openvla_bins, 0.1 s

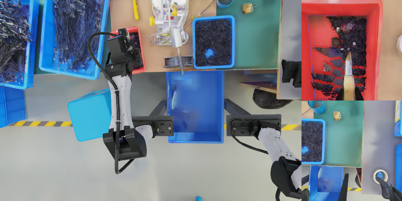R 436 -112 640, 11 -58 81, 98 -5 -17, 92. L -79 -196 948, 11 -41 90, 97 -14 -18, 11. Camera 1032, -16 13 -98

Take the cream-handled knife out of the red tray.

128 128 128 128 128 128 255 128 128 128 128 128 128 0
